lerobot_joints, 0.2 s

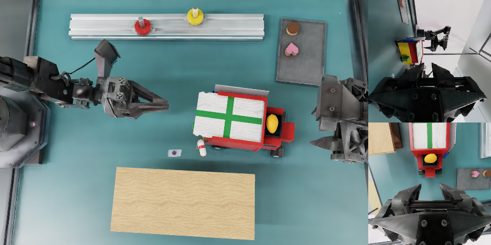R joints 12 -40 61 -9 47 24, -20 -252 119, 5 40 -91, 99 -13 0, 58. L joints 13 9 62 20 -73 -96, 22 63 153, -9 -100 0, 0 0 100, 21. Camera -167 -9 796, 23 4 -97, 1 -100 -4
{"right_j1.pos": 12.5, "right_j2.pos": -39.7, "right_j3.pos": 60.7, "right_j4.pos": -9.0, "right_j5.pos": 46.6, "right_j6.pos": 24.4, "right_grip.pos": 78, "left_j1.pos": 13.1, "left_j2.pos": 9.4, "left_j3.pos": 61.8, "left_j4.pos": 19.8, "left_j5.pos": -72.7, "left_j6.pos": -95.7, "left_grip.pos": 29}

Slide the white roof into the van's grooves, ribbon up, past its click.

{"done": true}
